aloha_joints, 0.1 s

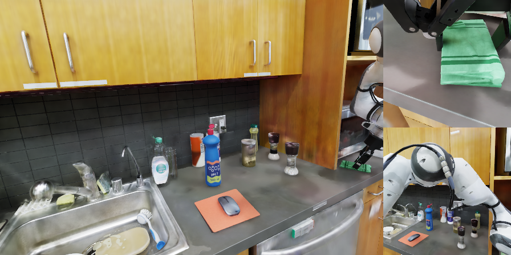R joints -35 37 -18 -109 59 139 -118, 439 -462 17, 39 15 -91, 35 -94 0, 62. Camera -21 575 441, 90 -38 -21, -40 -91 -8
[-0.614, 0.639, -0.306, -1.910, 1.024, 2.434, -2.055, 0.71]

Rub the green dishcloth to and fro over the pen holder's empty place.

[-0.636, 0.681, -0.316, -1.843, 1.003, 2.402, -2.043, 0.25]
